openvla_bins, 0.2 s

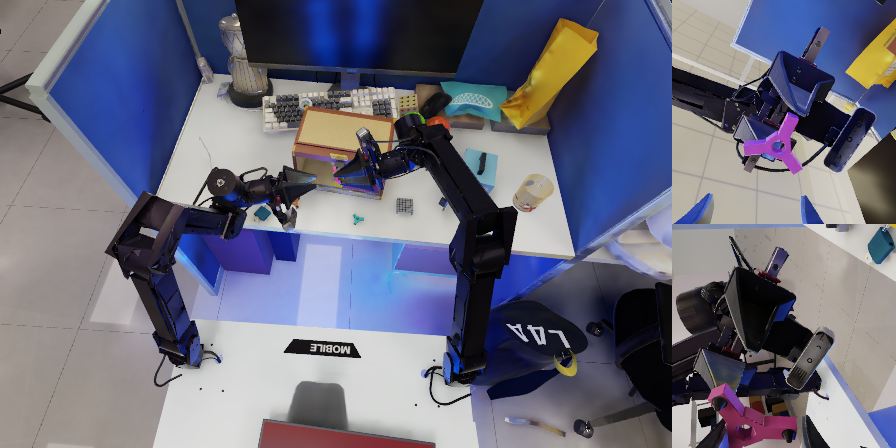R 14 -105 831, -95 25 17, 27 45 85, 32. L -56 -93 821, 99 -15 -7, -2 -52 85, 44. Camera 908, 2 -48 -88

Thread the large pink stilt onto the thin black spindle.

128 128 128 128 127 129 64 128 128 128 126 128 128 129
